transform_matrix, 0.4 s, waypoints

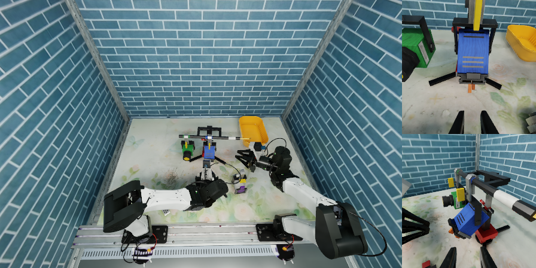R 292 -131 210, 44 89 -11, 90 -45 0, 27. L 246 14 140, 91 -12 -39, -9 -99 10, 20. Camera -127 61 877, 64 -2 -77, -2 -100 1
right matrix: 0.045 0.895 0.444 0.292 0.096 -0.446 0.890 -0.131 0.994 0.002 -0.106 0.210; gripper: 0.027
left matrix: 0.401 -0.085 0.912 0.246 0.056 -0.991 -0.117 0.014 0.914 0.098 -0.393 0.140; gripper: 0.020

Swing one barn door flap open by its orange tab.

right matrix: 0.046 0.894 0.445 0.292 0.093 -0.447 0.889 -0.132 0.995 0.001 -0.103 0.211
left matrix: 0.421 -0.096 0.902 0.250 0.009 -0.994 -0.110 0.014 0.907 0.055 -0.418 0.126; gripper: 0.019
